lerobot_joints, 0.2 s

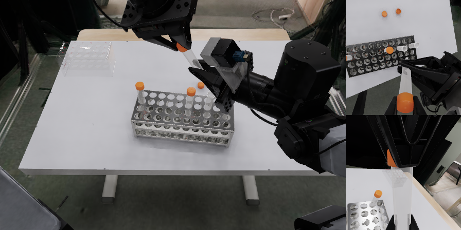R joints 18 63 22 34 -35 -28, 290 -31 227, 59 80 -10, 76 -51 40, 14. L joints -34 94 109 -82 13 -23, 273 1 297, 20 -39 -90, -28 -90 33, 19. Camera -56 14 549, 59 0 -81, 0 -100 0
{"right_j1.pos": 18.5, "right_j2.pos": 63.3, "right_j3.pos": 22.1, "right_j4.pos": 34.2, "right_j5.pos": -34.7, "right_j6.pos": -28.3, "right_grip.pos": 15, "left_j1.pos": -33.9, "left_j2.pos": 93.6, "left_j3.pos": 108.7, "left_j4.pos": -81.8, "left_j5.pos": 12.7, "left_j6.pos": -22.8, "left_grip.pos": 21}

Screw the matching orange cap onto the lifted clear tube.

{"right_j1.pos": 18.5, "right_j2.pos": 63.2, "right_j3.pos": 22.0, "right_j4.pos": 34.1, "right_j5.pos": -35.0, "right_j6.pos": -28.3, "right_grip.pos": 0, "left_j1.pos": -34.1, "left_j2.pos": 93.7, "left_j3.pos": 108.9, "left_j4.pos": -82.2, "left_j5.pos": 12.3, "left_j6.pos": -17.7, "left_grip.pos": 7}
